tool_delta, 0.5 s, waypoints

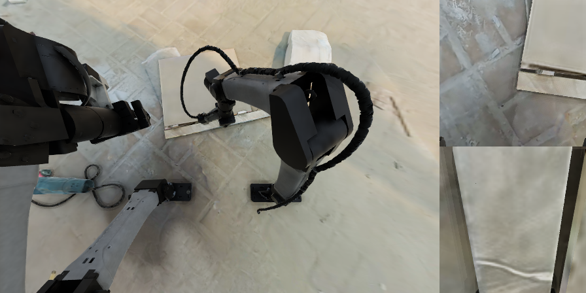R 20 537 252, 1 100 0, -22 0 98, 40. L -250 315 148, -16 88 44, 94 0 35, 93. Camera 550, 0 97 24, 100 0 0

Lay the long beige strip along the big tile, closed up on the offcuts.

R499501500499500500515 L500500500500500500501
